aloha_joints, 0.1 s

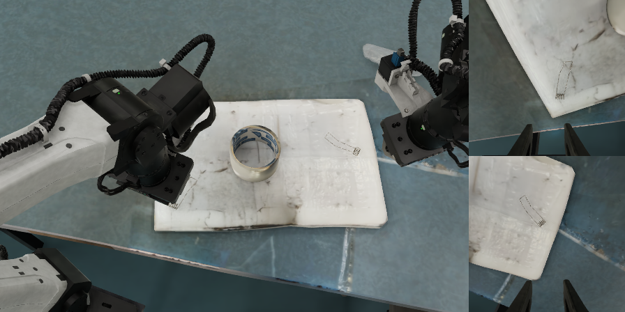R joints 9 102 85 -61 -4 -30, 370 -157 138, 20 10 -97, 64 -77 5, 32. L joints -21 72 48 -59 -3 -17, 204 164 90, 13 1 -99, -6 -100 -2, 32. Camera -2 -2 719, 42 11 -90, 33 -94 4
[-0.363, 1.258, 0.829, -1.027, -0.057, -0.298, 0.34, 0.166, 1.773, 1.487, -1.068, -0.068, -0.531, 0.34]

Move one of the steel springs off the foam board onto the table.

[-0.378, 1.375, 0.801, -0.952, -0.016, -0.319, 0.34, 0.195, 1.853, 1.551, -1.068, -0.054, -0.634, 0.34]
